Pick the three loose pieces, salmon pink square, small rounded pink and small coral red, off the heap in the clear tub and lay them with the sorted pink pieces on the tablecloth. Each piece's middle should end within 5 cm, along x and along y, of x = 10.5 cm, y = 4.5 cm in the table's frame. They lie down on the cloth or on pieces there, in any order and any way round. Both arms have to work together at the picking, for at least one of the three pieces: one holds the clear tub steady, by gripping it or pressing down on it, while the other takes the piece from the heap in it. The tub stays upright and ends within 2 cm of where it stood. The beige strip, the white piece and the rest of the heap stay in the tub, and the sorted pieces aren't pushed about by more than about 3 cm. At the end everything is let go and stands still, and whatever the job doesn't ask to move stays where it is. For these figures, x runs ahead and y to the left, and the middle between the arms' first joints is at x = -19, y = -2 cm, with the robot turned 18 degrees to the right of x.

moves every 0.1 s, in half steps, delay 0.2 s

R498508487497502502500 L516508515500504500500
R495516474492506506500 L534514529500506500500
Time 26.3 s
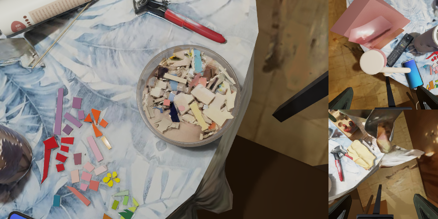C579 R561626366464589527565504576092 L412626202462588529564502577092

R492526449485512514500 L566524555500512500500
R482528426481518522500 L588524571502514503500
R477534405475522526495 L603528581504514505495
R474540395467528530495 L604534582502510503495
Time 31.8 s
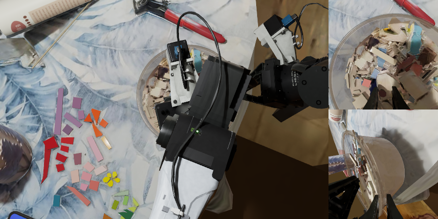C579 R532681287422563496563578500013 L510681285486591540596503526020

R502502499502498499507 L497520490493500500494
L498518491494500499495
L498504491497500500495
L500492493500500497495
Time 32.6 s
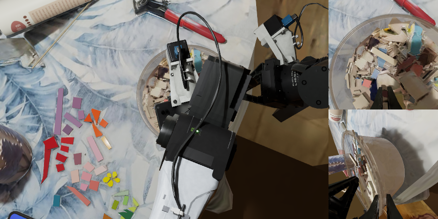C579 R532681287422563496563578500012 L510681285486590540596503527009

L501450494509500496500
L500452493508500494500
L501450494508500494500
L501450494509500496500
L501450494511500494500
L501450494511500494500
L502454496509500496500
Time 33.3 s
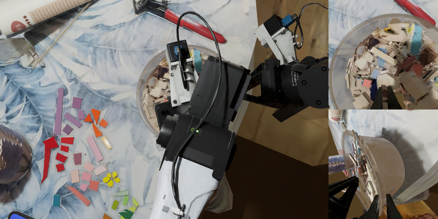C579 R532681287423563496563578500012 L510681285486591540596504527009

L502458503509500496500
L504468505508500497500
L504482505505500496500
L502492503
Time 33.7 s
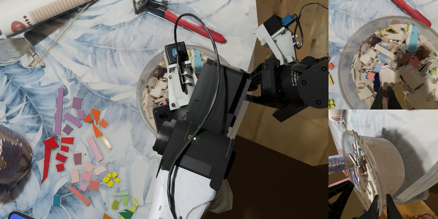C579 R532681287423563496563578501012 L509676284487590541596502527009

L501496504
L501496504
L501496504
L501496504
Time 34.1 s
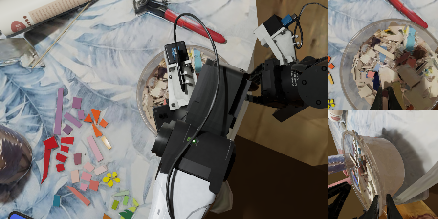C579 R532681287423563496563578501012 L510675284488590542596501527009

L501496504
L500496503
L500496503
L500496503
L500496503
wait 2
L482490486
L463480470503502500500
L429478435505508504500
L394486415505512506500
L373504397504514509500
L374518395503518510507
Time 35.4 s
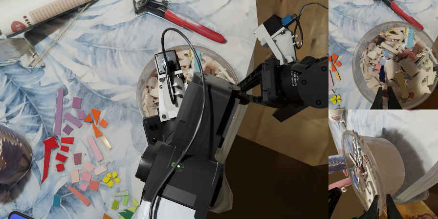C579 R532681287423563496563578501012 L505669278490587548597497526008

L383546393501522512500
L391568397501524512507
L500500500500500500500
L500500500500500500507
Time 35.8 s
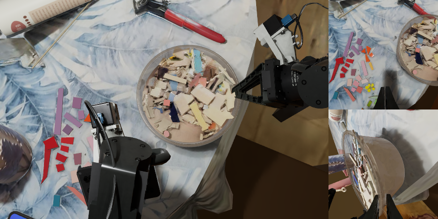C579 R532681287423563496563578501012 L483667263490581557597496522003

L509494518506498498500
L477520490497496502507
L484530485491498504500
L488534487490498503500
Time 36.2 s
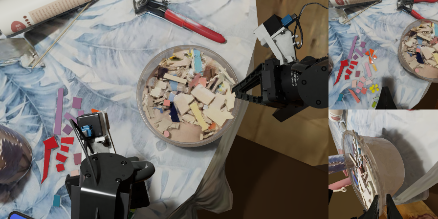C579 R532681287423563496563578501012 L482664263492578562598494520000

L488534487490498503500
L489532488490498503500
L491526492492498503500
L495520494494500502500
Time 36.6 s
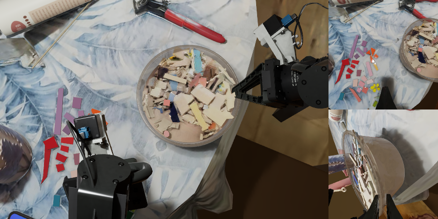C579 R532681287423563496563578501012 L482665262491579561598495521000

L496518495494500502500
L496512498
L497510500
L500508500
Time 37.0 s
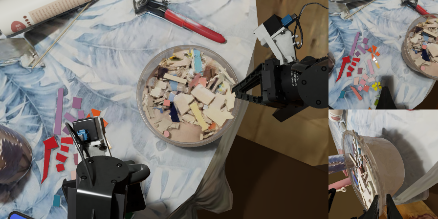C579 R532681287423563496563578501012 L481667261491580560598495521000

L500504500
hold
hold
hold
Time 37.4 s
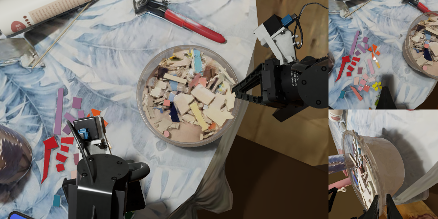C579 R532681287423563496563578501012 L481668261490580559598496521000

L513500508488512504514
L529500516479526508507
L545488534476538508500
L558470547479546506500
L566468548478552504511
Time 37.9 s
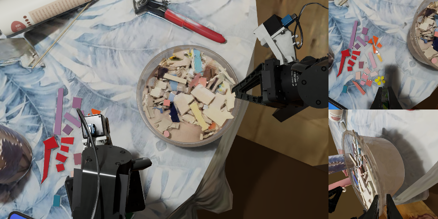C579 R532681287423563496563578501012 L481672259489587547599503517007

L570472547477554502511
L571480545477554502511
L571484545477554502506
L570492543477554502500
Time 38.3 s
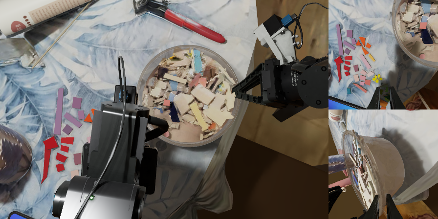C579 R532681287423563496563578501012 L487672264493595530599509493017

L567500543476554501500
L564508539478548501500
L562514539482542499500
L556514531492530496500
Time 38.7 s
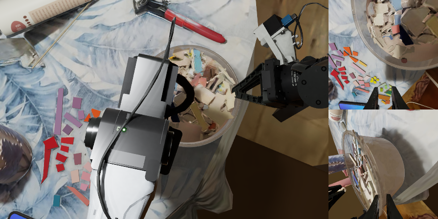C579 R532681287423563496563578501012 L495674268494599511594509467021

L548512527502518493500
L536500518507510492500
L530492513507504492500
L525490514507504492500
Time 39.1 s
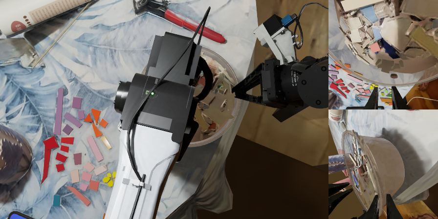C579 R532681287423563496563578501012 L500679270493600503588507453021

L525490514507502492500
L525490514507502492500
L525490514507502492500
L521490512505502494500
L515494506
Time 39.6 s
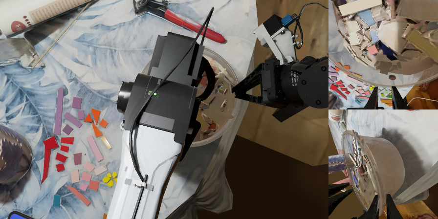C579 R532681287423563496563578501012 L501678271494600504588507452021

L508498504
hold
hold
hold
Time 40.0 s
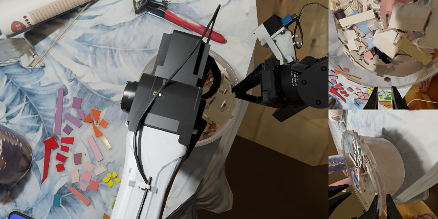C579 R532681287423563496563578501012 L503677272497600506587506452021

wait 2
L504500502
L509498506
L508502504
L503506498
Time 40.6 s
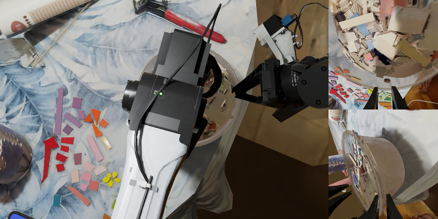C579 R532681287423563496563578501012 L504677273497600507587506451021

L498512494494498502500
L497516492491498502500
L496522491491498502500
L496520491491498502500
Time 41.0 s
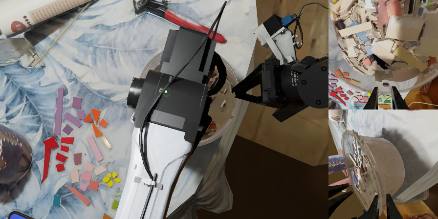C579 R532681287423563496563578501012 L505678274497600507587506451021

L494518489491498502500
L494520489491498502500
L496518491492498503500
L494514492494498502500
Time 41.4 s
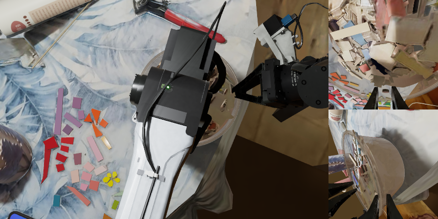C579 R532681287423563496563577501012 L506681274497600505587505451021

L494510492494498502500
L493508490494498502500
L494508492
L494508492
L494508492
L494508492
L494508492
L494508492
L497508492
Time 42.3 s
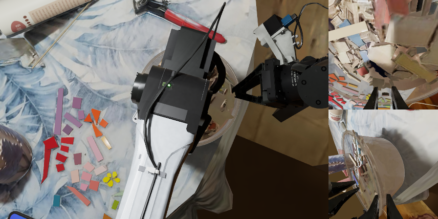C579 R532681287423563496563577501012 L506682274496600504587505451021

L497508492
L498508494
L498508494
L498508494
L498506494
L496506495
L499506496
L499506496
L498506497
L498506497
L499506496
L499506496
L498506497
L496502495
L497498492
L494498489
L494498485
L494500485
L494504485
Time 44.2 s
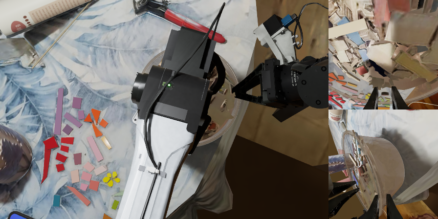C579 R532681287423563496563577501012 L505682273496600503587505452021

L495508486
L496510488
L496508488
L496508488
